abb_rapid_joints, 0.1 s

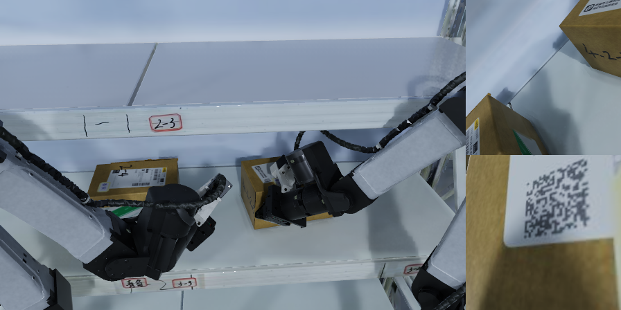R joints 41 85 29 17 -7 42, 264 -50 56, 50 60 -63, 23 -79 -57, 0. L joints -69 73 15 38 -52 24, 226 83 127, 94 -27 -22, -35 -69 -63, 0. Camera -346 50 573, 86 -6 -51, -7 -100 0
T_ROB_R: MoveAbsJ [41.4,84.6,28.9,16.5,-7.0,41.5], vmax, fine, tool0;
T_ROB_R: g_MoveTo 0.0;
T_ROB_L: MoveAbsJ [-69.2,73.3,15.1,37.9,-51.6,24.5], vmax, fine, tool0;
T_ROB_L: g_MoveTo 0.0;

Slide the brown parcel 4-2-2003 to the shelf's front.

T_ROB_R: MoveAbsJ [41.5,84.3,30.4,18.2,-4.5,42.4], vmax, fine, tool0;
T_ROB_L: MoveAbsJ [-68.6,72.0,13.8,37.2,-51.7,25.3], vmax, fine, tool0;
